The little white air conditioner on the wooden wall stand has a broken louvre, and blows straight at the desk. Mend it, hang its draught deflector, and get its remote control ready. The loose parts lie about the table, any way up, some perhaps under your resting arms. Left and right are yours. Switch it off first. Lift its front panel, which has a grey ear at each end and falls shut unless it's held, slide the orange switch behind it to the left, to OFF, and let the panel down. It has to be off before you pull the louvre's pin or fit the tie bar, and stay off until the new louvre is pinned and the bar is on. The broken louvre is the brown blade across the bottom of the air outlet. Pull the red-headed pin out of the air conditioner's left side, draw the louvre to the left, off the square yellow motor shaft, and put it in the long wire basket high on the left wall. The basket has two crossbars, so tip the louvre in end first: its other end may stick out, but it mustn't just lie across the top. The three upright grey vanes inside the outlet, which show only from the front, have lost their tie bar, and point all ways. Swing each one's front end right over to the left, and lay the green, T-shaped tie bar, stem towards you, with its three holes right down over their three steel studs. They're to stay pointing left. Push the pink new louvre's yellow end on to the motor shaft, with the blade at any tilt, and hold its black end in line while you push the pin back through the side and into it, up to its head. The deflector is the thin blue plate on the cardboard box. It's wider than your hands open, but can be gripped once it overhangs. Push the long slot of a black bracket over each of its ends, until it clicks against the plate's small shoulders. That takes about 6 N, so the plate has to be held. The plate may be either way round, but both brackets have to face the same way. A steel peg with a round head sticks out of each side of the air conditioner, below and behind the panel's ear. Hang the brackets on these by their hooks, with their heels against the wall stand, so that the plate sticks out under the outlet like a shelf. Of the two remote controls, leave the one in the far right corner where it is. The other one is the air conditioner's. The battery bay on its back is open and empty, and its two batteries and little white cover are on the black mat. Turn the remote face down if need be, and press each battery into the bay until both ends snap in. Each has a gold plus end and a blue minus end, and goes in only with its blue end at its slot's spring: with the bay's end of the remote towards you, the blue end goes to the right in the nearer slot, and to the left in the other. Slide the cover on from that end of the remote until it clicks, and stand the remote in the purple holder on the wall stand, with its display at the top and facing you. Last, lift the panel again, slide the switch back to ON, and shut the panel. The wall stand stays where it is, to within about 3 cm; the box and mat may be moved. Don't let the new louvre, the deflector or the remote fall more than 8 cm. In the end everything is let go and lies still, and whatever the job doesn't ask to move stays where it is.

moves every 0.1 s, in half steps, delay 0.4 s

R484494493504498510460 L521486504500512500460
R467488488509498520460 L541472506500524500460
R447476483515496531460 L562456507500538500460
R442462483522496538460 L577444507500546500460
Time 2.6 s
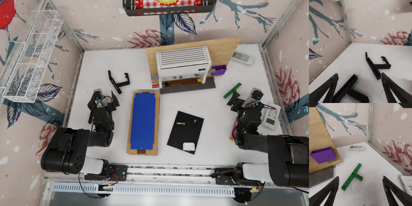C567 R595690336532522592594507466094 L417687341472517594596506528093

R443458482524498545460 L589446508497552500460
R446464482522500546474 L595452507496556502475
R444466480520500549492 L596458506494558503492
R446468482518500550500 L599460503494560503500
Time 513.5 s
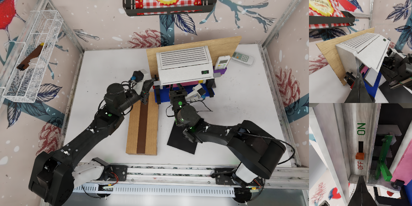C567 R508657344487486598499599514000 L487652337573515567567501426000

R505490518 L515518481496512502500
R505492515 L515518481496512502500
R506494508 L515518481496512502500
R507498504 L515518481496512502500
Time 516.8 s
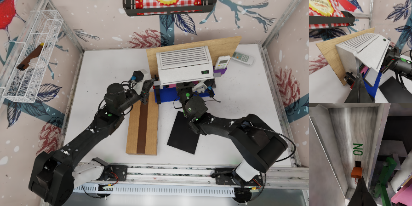C567 R516657351482485597499599515000 L487652337573515567567501426000

R518486498502504504500 L515518481496512502500
R518486498502506504500 L515518481496512502500
R518486498502506504500 L515518481496512502500
R520486497503506503500 L515518481496512502500
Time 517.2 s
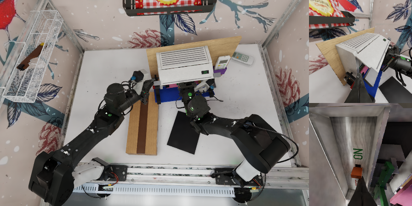C567 R517657352482485597500599515000 L487652337573515567567501426000

R518486498503506503500 L515518481496512502500
R518486498503506503500 L515518481496512502500
R518486498503506503500 L515518481496512502500
R518486498503506503500 L515518481496512502500
R518486498503506503500 L515518481496512502500
R518486498503504503500 L515518481496512502500
R516486498503504503500 L515518481496512502500
R513488498503504503500 L515518481496512502500
R511488500503504503500 L514518483496512502500
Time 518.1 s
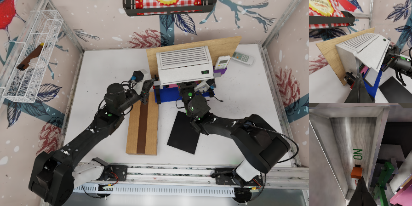C567 R518657352482485597499599515000 L487652337573515567567501426000

R511488500503504503500 L514516483497512500500
R511488500503504503500 L515516484497510500500
R510488501503504503500 L515514484497510500500
R510488501503504503500 L514512486497510500500
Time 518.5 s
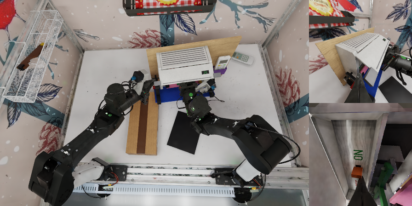C567 R518657351482486597500599515000 L487652337573515566567501426000

R510488501503504503500 L514514486497510500500
R510486501504504504500 L512512487497510500500
R510486501504504504500 L514512486497510500500
R510488501503504503500 L512512487497510500500
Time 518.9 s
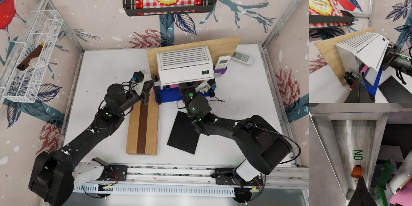C567 R519657351482486597500599514000 L488653337574516566566500425000

R510488501503504503500 L514512486497510500500
R510488501503504503500 L512512487497510500500
R510488501503504503500 L512512487497510500500
R510488501503504503500 L512512487497510500500
R510488501503504503500 L514512486497510500500
R500490486 L514512486497510500500
R491490472500504500500 L512512487497510500500
R489492445496504502500 L511512488497508500500
R487496424492502500500 L507510493499506501500
R486512410486498498500 L506510494
R483524407481494493500 L504510496
R485536423480494492500 L492502509
R488544425480494489500 L468494536506480500500
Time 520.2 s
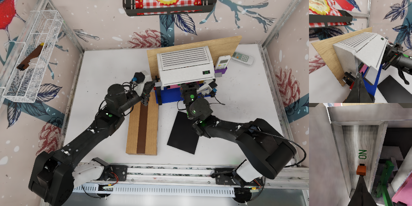C567 R521654345488485598498599515000 L489653336575516564565500424000

R488548422478494488500 L462494546507474501500
R491546425481494488500 L456494566509470503500
R493542435484494488500 L453494585510470501500
R495546453487496485500 L450500599510468501500
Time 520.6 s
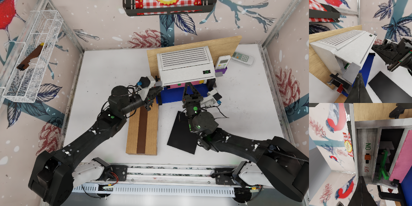C567 R522652332488488599496599511000 L495655328584518551553497415000

R489548462487494482500 L449496606513468501500
R486544468488492483500 L450482607518468498500
R484540471490492482500 L452472606521470498500
R478540479491492483500 L450468607521470498500
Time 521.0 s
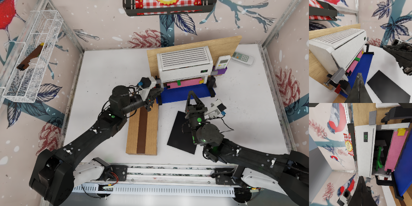C567 R525651321489491599495599509000 L495659330585521549551495414000

R474540487490490482500 L449466609521470498500
R472540492490490482500 L447468602520468499500
R472540492491490483500 L446470598517468500500
R472538492491490483500 L438474579516470501500
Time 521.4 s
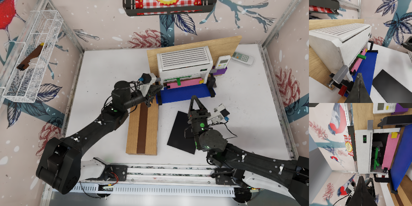C567 R527652317490492599495600508000 L495662337584521549552494414000

R470536494491488483500 L428476573514466502500
R469536492491488483500 L415474563514464502500
R469536492493488485500 L407472555514462502500
R469536492493488485500 L395468544514460502500
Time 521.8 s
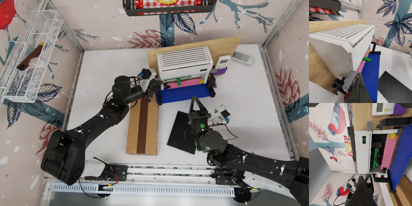C567 R527652317491492599495600507000 L495662340586520547549494413000

R469534492493488485500 L388464534513460504500
R469534492493488485500 L392466527511462505500
R469534492493488485500 L402474522509466505500
R469534492493488485500 L416486522506468506500
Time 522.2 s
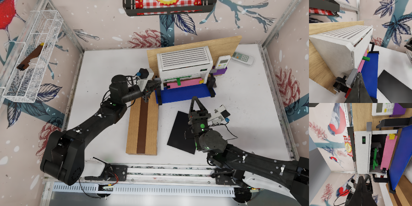C567 R527652317491493599496600507000 L491660339586519547548494413000

R469534492493488485500 L423494526503470506500
R473534494493488485500 L429498529503470506500
R480528498494492489500 L430496533504470507500
R487518499497494492500 L437496537506468506500
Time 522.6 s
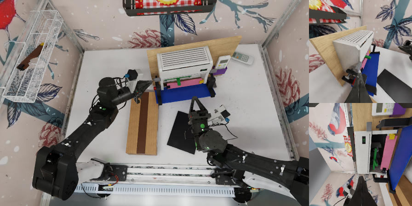C567 R527652317490493599496600507000 L482654336585516551552497414000

R490510499498496496500 L437496537506468506500
R491508497 L437496537506468506500
R493506499 L434494537506468506500
R494504500 L440490543507470504500
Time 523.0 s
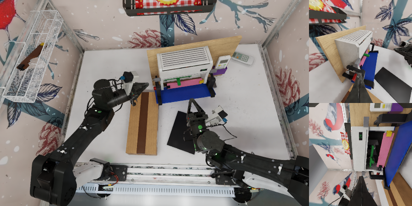C567 R524656316487496599500600504000 L480654334585517550551496414000

R496502502500496500500 L449490545507470504500
R496502502 L450494547507470504500
R496502502 L450494549507468504500
R496502499 L450494549507468504500
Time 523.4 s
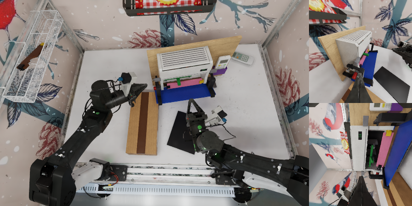C567 R524656316487496599501600504000 L478653332585517550551496414000

R497502500 L450494549507468504500
L450494549507468504500
L450494549507468504500
L453494546507470504500
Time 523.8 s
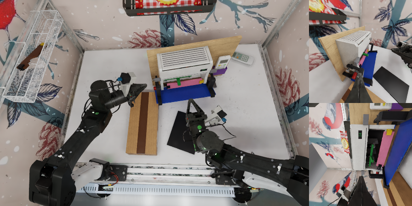C567 R524656316486496599501600504000 L478653332585517550551496414000

R497502500 L464494538507474504500
L475494529506480503500
L482494525506484503500
L484494523506484503500
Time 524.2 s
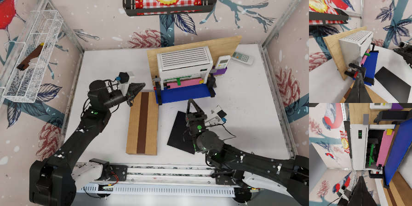C567 R523656316485496599501600504000 L475653335582517554555497417000

L484494523506486503500
L485494522506486503500
L485492522506486503500
L484492520506486503500
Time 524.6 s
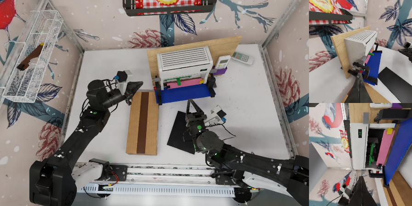C567 R523656316484496599501600504000 L474653335581517556557497418000

L484492520506486503500
L485492522506486503500
L485494522506486503500
L484492520506486503500
L484494520506486503500
R500502500499502501540 L485492522506486503540
R500502500500502500540 L484492520506486503540
R500502500500502500540 L485494522506486503540
R500500500500502500521 L485494522506486503521
R501498499501502501514 L484492520506486503513
L485492522506486503500
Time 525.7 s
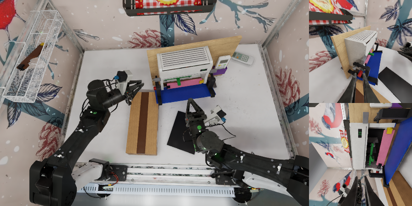C567 R523656316484496599500600504039 L474653335581517556557497418039

L485494522506486503500
R500496500 L484492520506486503500
R500494500 L484494520506486503500
R500494500 L485492522506486503500
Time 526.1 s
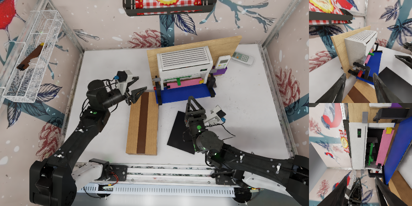C567 R523657316484497599501600504060 L474653335581517556557497418059

R501494499 L485492522506486503500
R501492499 L484494520506486503500
R503494500 L484492520506486503500
R503494500 L485494522506486503500
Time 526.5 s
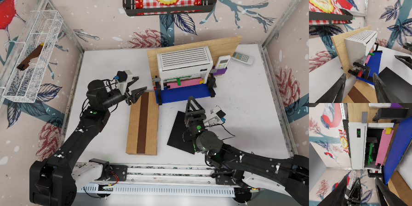C567 R523657316484497599501600503060 L474653335581517556557497418059

R503494500 L485492522506486503500
R501494499 L485492522506486503500
R501494499 L484494520506486503500
R501494499 L484494520506486503500
R503496500 L485494522506486503500
R503496500 L485494522506486503500
R503496500 L484494520506486503500
R500496500 L485494522506486503500
R500496500 L485492522506486503500
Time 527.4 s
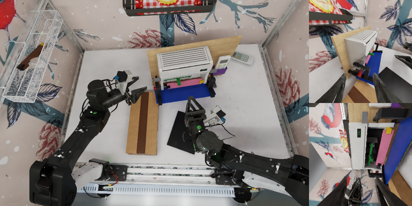C567 R523657316484496599500600504060 L474653335581517556557497418059

R500496500 L485492522506486503500
R503496500 L485494522504486501500
R503496500 L484494520504486501500
R503496500 L484492520506486503500
R501496499 L485494522506486503500
R501496499 L485494522506486503500
L485492522504486501500
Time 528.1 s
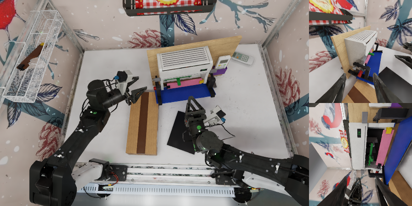C567 R523657316484496599500600504060 L474653335581517556557497418059

R501496501 L484492520504486501500
R501496501 L484492520506486503500
R501496501 L485494522504486501500
L485492522506486503500
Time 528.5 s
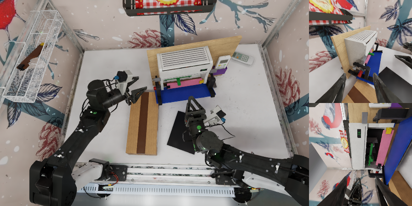C567 R523657316485496599500600504060 L474653335581517556557497418059

L485494522504486501500
L484494520504486501500
L484492520506486503500
